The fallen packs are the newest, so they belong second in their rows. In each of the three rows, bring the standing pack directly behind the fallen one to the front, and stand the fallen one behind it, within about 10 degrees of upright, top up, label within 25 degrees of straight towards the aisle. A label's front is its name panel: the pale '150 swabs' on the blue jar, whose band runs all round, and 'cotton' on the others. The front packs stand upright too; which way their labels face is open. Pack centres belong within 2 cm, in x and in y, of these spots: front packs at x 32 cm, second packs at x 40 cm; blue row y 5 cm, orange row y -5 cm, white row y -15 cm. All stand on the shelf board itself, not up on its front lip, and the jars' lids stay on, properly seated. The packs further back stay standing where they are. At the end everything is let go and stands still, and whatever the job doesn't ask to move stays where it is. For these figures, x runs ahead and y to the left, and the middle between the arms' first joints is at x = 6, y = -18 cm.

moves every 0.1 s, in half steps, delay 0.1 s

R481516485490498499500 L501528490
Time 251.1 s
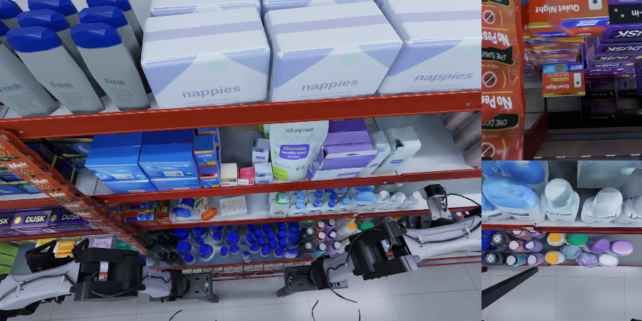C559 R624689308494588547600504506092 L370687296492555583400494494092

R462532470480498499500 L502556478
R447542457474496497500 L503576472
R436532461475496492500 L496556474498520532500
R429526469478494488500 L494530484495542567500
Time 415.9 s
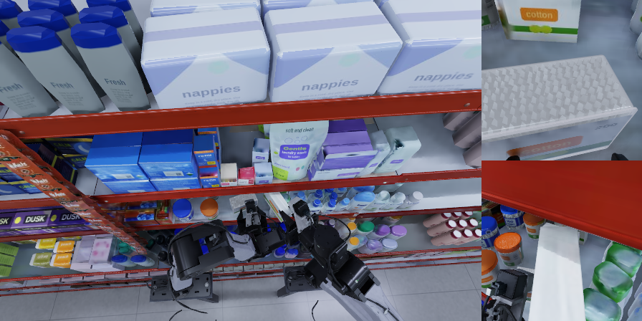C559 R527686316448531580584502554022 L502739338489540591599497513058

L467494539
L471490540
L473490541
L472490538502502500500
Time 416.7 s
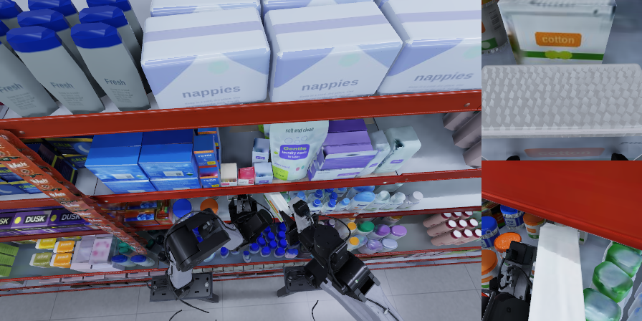C559 R527686316448531580584502554022 L493739349488540591599499514058

L476500512
L482500506
L486502498
L486502497
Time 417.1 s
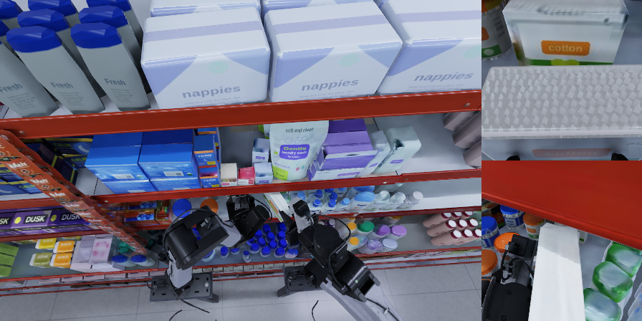C559 R527686316448531580584502553022 L492739351487540591599499514058

L485500478499500504500
L484498457497502505500
L484486440499508506500
L489470431500514502500
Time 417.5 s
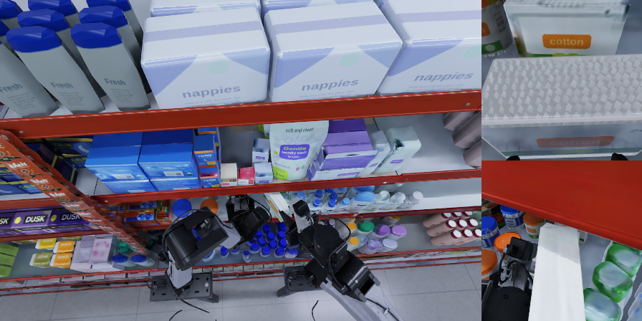C559 R527686316448531580584502554022 L492739347490542590599502511058

L480462433501518502500
L474466440501520504500
L475476446499520506500
L482490464496516509500
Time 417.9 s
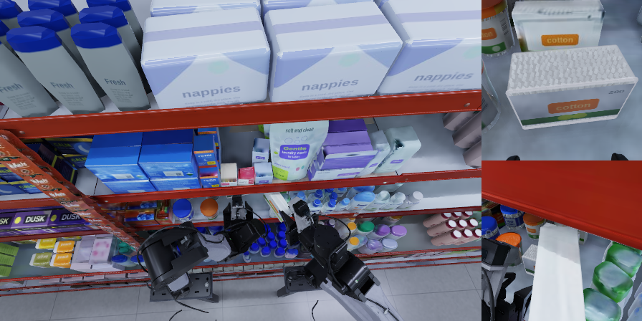C559 R527686316448531580584502554022 L491732338500540592600499501058

L484482459499518506500
L479472447501524502500
L477476453501520502500
L484488473500512502500
